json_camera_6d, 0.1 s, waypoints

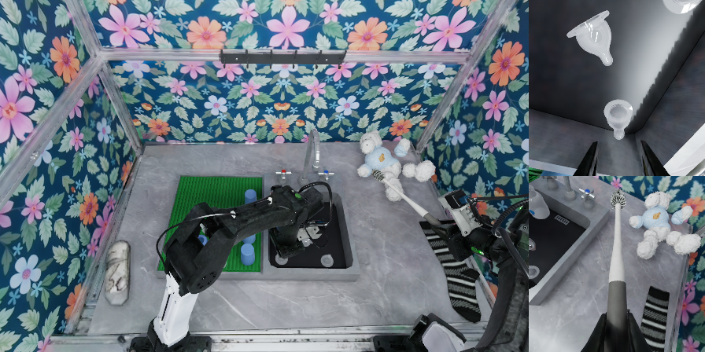R 429 123 703, -24 -15 96, 88 -46 15, 19. L 55 215 839, -2 63 78, 35 73 -59, 38. Camera 856, 1 -63 -77
{"right": {"position": [0.429, 0.123, 0.703], "rotation": [-0.420, -0.876, -0.236, 0.876, -0.459, 0.147], "gripper": 0.019}, "left": {"position": [0.055, 0.215, 0.839], "rotation": [0.936, -0.262, 0.235, 0.351, 0.730, -0.587], "gripper": 0.038}}

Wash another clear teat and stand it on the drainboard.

{"right": {"position": [0.429, 0.123, 0.703], "rotation": [-0.416, -0.878, -0.235, 0.878, -0.456, 0.148], "gripper": 0.000}, "left": {"position": [0.052, 0.233, 0.859], "rotation": [0.935, -0.266, 0.236, 0.355, 0.726, -0.588], "gripper": 0.037}}
